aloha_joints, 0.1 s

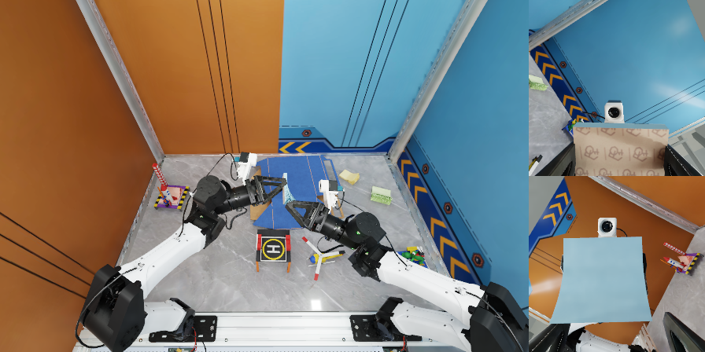R joints 41 63 33 45 -23 69, 232 -15 324, 42 88 21, 48 -3 -87, 89. L joints -30 74 51 36 46 -69, 275 10 361, 24 -96 15, -51 0 86, 75. Camera -135 49 875, 65 1 -76, 0 -100 -1
[-0.523, 1.298, 0.884, 0.626, 0.797, -1.207, 0.80, 0.712, 1.101, 0.568, 0.778, -0.402, 1.204, 0.95]

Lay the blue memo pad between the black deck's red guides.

[-0.525, 1.300, 0.882, 0.617, 0.804, -1.204, 0.78, 0.707, 1.098, 0.580, 0.787, -0.387, 1.212, 0.96]
